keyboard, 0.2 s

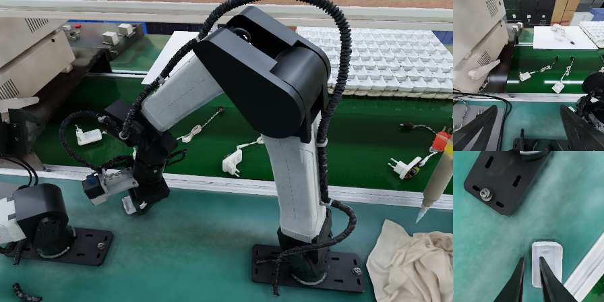R -195 535 346, -34 92 -18, -47 1 88, 23. L -372 325 378, 8 53 84, 100 1 -10, 94. Camera 554, -1 73 69, 100 2 0

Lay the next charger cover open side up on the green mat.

R> d2 r16 w2 e1 l1 z2
